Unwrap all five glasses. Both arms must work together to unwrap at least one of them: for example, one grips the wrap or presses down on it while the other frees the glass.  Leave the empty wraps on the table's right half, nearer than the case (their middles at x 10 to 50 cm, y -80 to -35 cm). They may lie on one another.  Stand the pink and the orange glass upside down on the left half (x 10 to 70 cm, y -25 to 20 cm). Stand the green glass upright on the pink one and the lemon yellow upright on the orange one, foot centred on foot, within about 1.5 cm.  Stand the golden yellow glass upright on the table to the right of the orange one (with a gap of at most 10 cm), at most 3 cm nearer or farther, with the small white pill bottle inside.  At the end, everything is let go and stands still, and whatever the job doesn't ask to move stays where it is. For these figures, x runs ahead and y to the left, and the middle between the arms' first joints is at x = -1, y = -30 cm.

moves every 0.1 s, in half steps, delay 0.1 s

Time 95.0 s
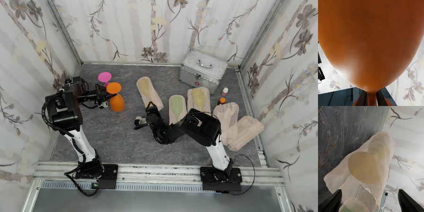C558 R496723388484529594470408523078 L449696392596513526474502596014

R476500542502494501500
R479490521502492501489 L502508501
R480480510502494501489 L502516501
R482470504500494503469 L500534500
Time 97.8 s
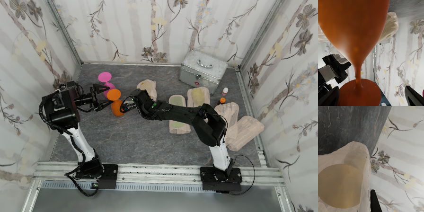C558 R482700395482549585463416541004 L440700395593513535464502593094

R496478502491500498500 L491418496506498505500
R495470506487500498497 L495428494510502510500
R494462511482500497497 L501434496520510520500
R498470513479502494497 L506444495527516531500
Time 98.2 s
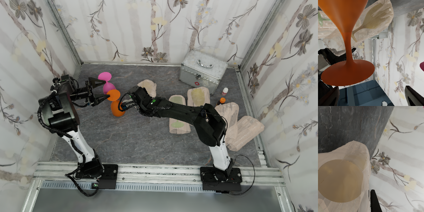C558 R480696395481553583462419544004 L438689396592514536464498593094

R499488512476502492497 L514464491527518533500
R506506515474502488497 L518484486525520534500
R513512510474502485497 L522492484525524537500
R514508505475502486497 L520490490528524539500
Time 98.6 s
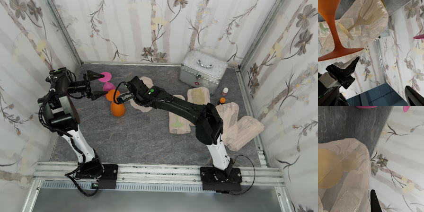C558 R478687396481560578462423551004 L438682397592523533472478593094

R516502489481502488497 L517490490530526540500
R518496479487502490497 L514492491531526541500
R520494470492502491497 L513492492533526543500
R520480467495502494497 L512494491533526543500
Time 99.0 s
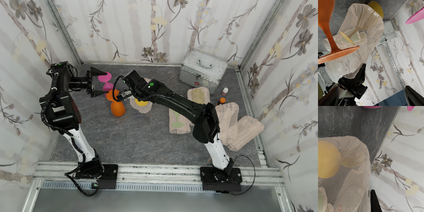C558 R479685395483566573460428556004 L440681397590534528486463592094

R515468471 L510494493533528543500
R511460476 L510490493535528544500
R511464478512502507497 L509490494535528544500
R513476480517504508497 L506492495535528544500
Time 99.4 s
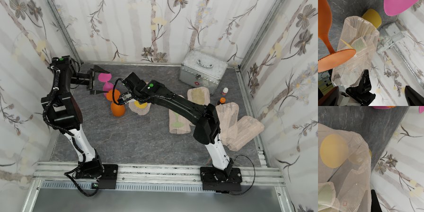C558 R481685390486571569456433560004 L442680397585548523507447584094

R514494475523504510497 L504488495535528544500
R505498476528504513497 L504484495535528544500
R505500476534504515497 L504482495536528545500
R504500478535504517497 L502482494536530545500
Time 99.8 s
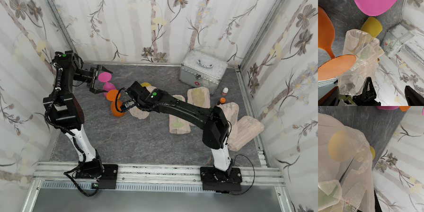C558 R484688384485568572456430557004 L443680398578559521525440576094

R504502478536506515497 L501478496539530545500
R506504479536506515497 L501470496543530545500
R507508480538506516497 L500468497543532545500
R510510480539506515497 L498462499545532547500
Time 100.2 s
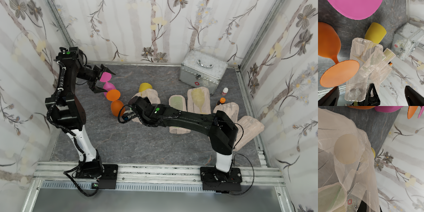C558 R485693375481556580459421546004 L444681397568571518548438562094

R511510486538506513497 L498462503547532548500
R508512489538508513497 L496464502547532548500
R510510490535508514497 L496462505548532546500
R510512490535508514497 L493462510549532547500
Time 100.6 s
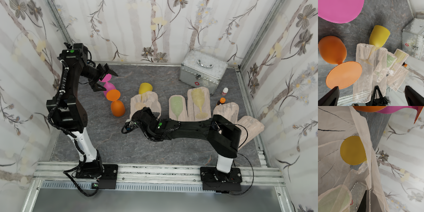C558 R487700370479544587462414534004 L446680397557580520567441544094

R510512490534506515497 L494464511548532546500
R507516490534506515497 L494466511546530545500
R507518490532508514497 L494470511545530544500
R506514492530508513497 L494472511541528541500
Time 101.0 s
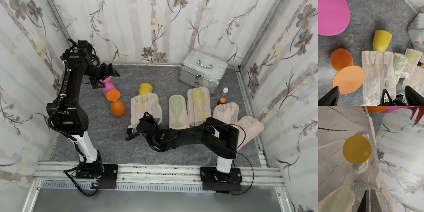C558 R488705366477532592465409523004 L447678397545586526583449524094

R508510493524506511497 L493470512538524536500
R508508493520506510497 L493468512536520532500
R508506496518506509497 L493468512534518528500
R508506496517506508497 L494468511531516526500
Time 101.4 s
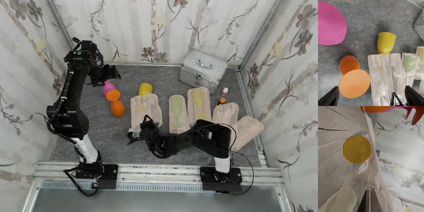C558 R488709364476523594468406514004 L447678398536588531591459510094

R509506494515506506497 L496466512530516523500
R511504496514506505497 L496466509527512521500
R511506496514506505497 L496466509527512521500
R512508494514506505497 L498466509527512521500
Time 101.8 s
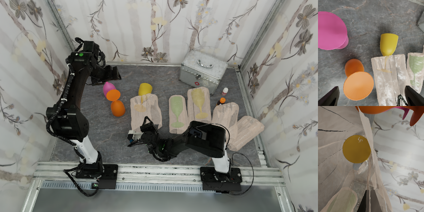C558 R488710363476518595470405510004 L447678398531589534594466504094

R512506497511506506497 L498466509525512517500
R513502500508506503497 L497466508523508513500
R512498501505506504497 L496466509520506510500
R512498501505506504497 L496466509518506509500
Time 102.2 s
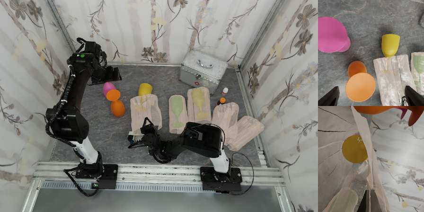C558 R488712362475514596471404507004 L447678398528589536596471499094

R512500501506506502497 L497466508520506507500
R512500501504506501497 L498466509518506506500
R509502502504506501497 L500468507516504505500
R509500502 L501478506510502503500
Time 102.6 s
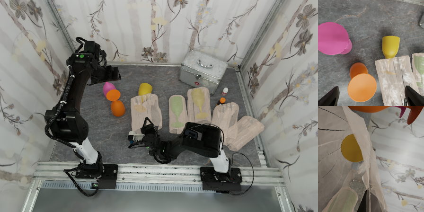C558 R489711362476513596472404506004 L446677398526588539596473497094

R504500501 L499490504506500502500
L499496504
hold
hold
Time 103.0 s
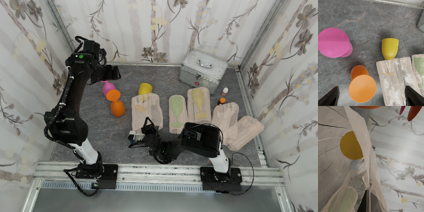C558 R490711362478511597473404505004 L447674399526587543596474494094

hold
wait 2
L512510504496504499500
L523522510494506498500
L540542520487512498500
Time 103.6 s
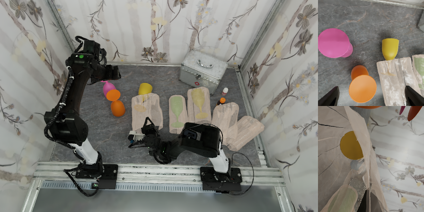C558 R490711362478511597473404505004 L447674399525587543597475494094

L553566530480514497500
L556580535475516496500
L555584534471516495500
L552578534469516494500
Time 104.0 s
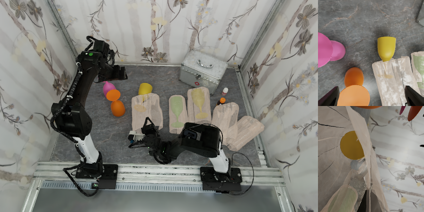C558 R490711362478511597473404505004 L454680403528589536596474489094

L553576533469516494500
L538562513472512497500
L540570503471512495500
L543572503469512494500
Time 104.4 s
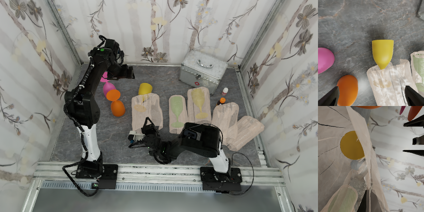C558 R490711362478511597473404505004 L462690411532592525595471485094

L552582511468512493500
L545580507468510496500
L541580496468510496500
L536568492471508495500
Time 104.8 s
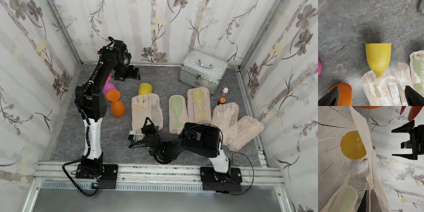C558 R490711362478512597472404505004 L468697415534592517593468482094

L533562493474508495500
L532560491476508495500
L525560487475506496500
L518552483477506497500
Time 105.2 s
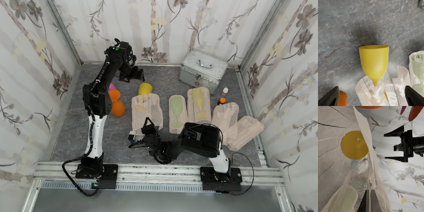C558 R490711362478512597472404505004 L474704418537593509592466481094

L515546486480504497500
L512544484480504497500
L513544482480504497500
L513546482480504497500
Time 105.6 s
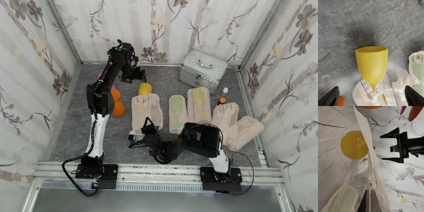C558 R490711362478512597472404505004 L477707419538592507591464480094

L513548482478504499500
L512544481480504500500
L507540480480502500500
L503536477480502500500
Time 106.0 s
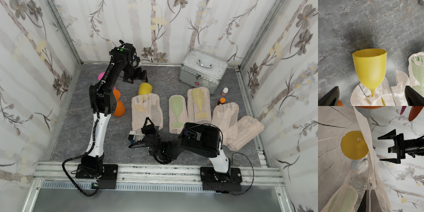C558 R490711362478512597472404505004 L479709420538592505591463479094

L501534478483502500500
L500534480483500500500
L501536478483500500500
L499534482483500500500
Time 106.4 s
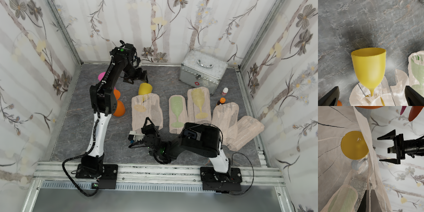C558 R490711362478512597472404505004 L479709419539592504591463480094

L499528484487500500500
L499516492493500500500
hold
L499490502
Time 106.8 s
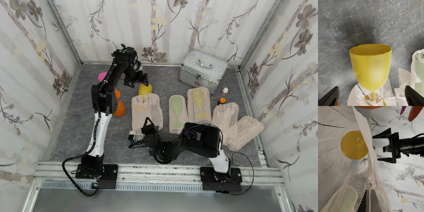C558 R490711362478512597472404505004 L479714417539592497591461482094

L499490502
L498490503
L498490503
L499486504
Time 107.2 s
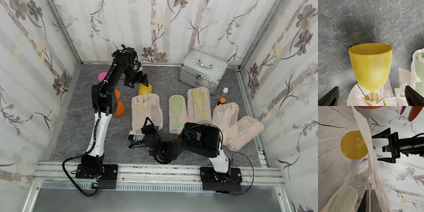C558 R490711362478512597472404505004 L479715417539592496590461482094

L500488503
L499488502
L499488502
L499486504
L502490504
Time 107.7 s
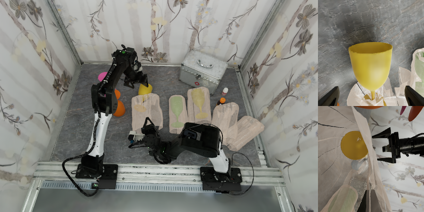C558 R490711362478512597472404505004 L479714416539592496590461482094

L500494503
L500496503
hold
hold
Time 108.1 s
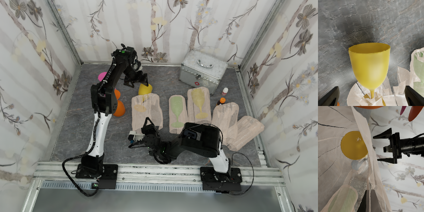C558 R490711362478512597472404505004 L479714417539592497590461482094

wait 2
L502508501
L504514501
L509532502500498500500
L512546501500496500500
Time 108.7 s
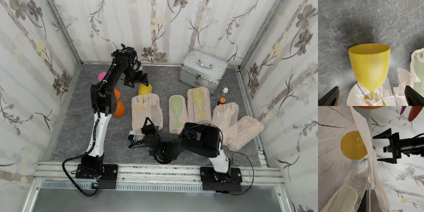C558 R490711362478512597472404505004 L479714417539592498590461482094

L520558503
L528560506503494500500
L533558510504496501500
L532556511504496501500
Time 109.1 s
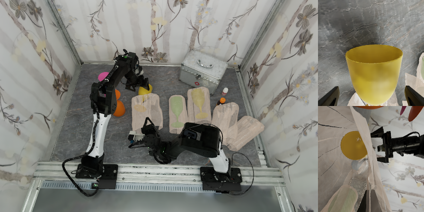C558 R490711362478512597472404505004 L481723415539592496590461483094

L525542514504496501500
L517540510
L509534504
L503534500498496503500
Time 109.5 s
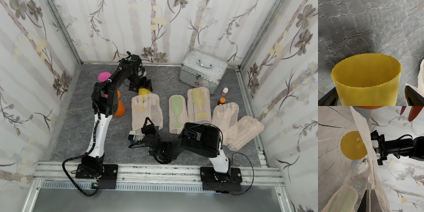C558 R490711362478512597472404505004 L485726417541591500590460481094

L501534496495496504500
L500530493495496504500
L501522496496498505500
L499522494496498505500
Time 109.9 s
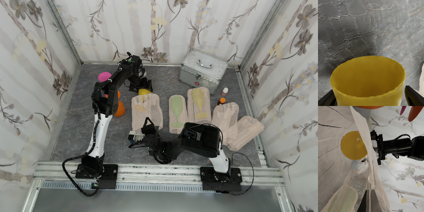C558 R490711362478512597472404505004 L485728417541591500590460482094

L501518496496498505477
L501516496496498502477
L498514496496498502488
L498514496496500502493
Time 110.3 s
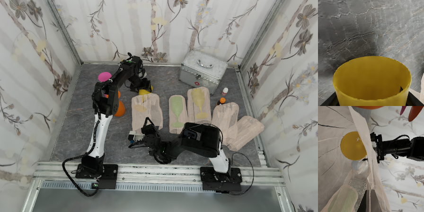C558 R490711362478512597472404505004 L485729417539592501591461483079

L498514496496500502493
L498512496496500502493
L498512496
L498512496
L500512497
R501500498 L498512496
R498498483500498500498 L500512497
R494496468 L500512497
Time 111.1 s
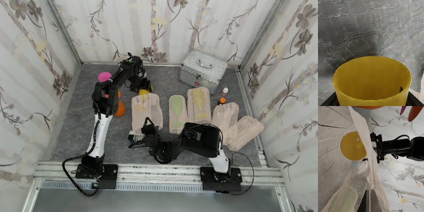C558 R490711362478512597472404505004 L485729417539592500591461483079

R491494443500494500498 L500510497
R494490425 L500510497
R502492444 L500510497
R506486442500502497498 L500510497
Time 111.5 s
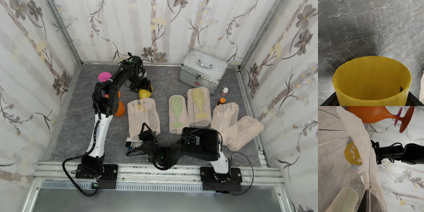C558 R486711354473511596473404504004 L485729417539592500591461483079

R510482440500502497498 L500510497
R513482452 L500510497
R509476449498500499498 L499500494
R511474453495502496498 L499492494
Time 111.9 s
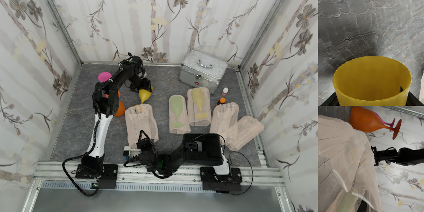C558 R483710343469512594473404503004 L485729417539592500591461483079

R513460462492502497498 L498466493
R509448469487500498498 L496438495
R510438483483502500498 L496426492
R514440488481500496498 L494414491
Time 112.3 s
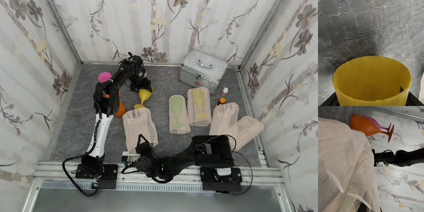C558 R482706336466515593474404506004 L485728417538592499591462484079

R516460489483498492498 L496422495505500496490
R517482490488498489498 L500438497506500495490
R515496494491498488498 L498450499506500495490
R514500495494498488498 L500450503508500493490
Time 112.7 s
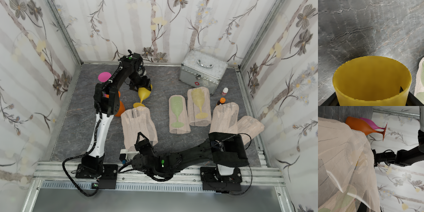C558 R482697334466522591477404514004 L485724416537593497592463485079

R510490497496500495498 L502450504509500494490
R508484499 L502450504509500494490
R508480499 L502452507509500494490
R508480499 L502452507509500494490
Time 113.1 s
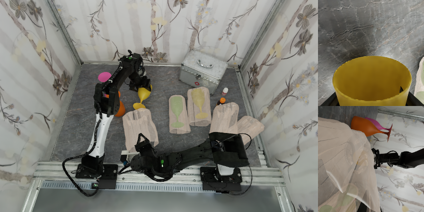C558 R483699334466525591473405516004 L484724415536593496592463485079

R507480500 L502454507510500493490
R504482501 L504462505509500494490
R503488500 L503478502505500496490
hold
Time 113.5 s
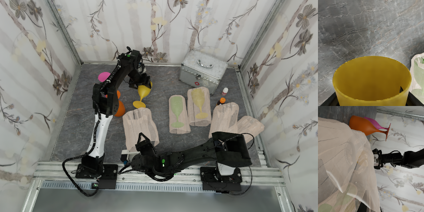C558 R484696334466525591474405516004 L485717416538592500591462483079

L500518497
L500520497
L500520497
L498520499
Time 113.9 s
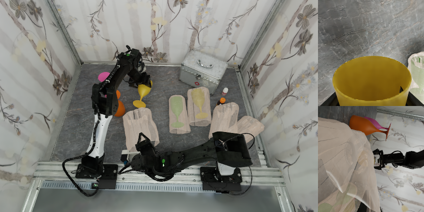C558 R484696334466525591473405516004 L485715416539592501591462483079

L498520499
L498518499
L498518499
L498514499
L500508500
hold
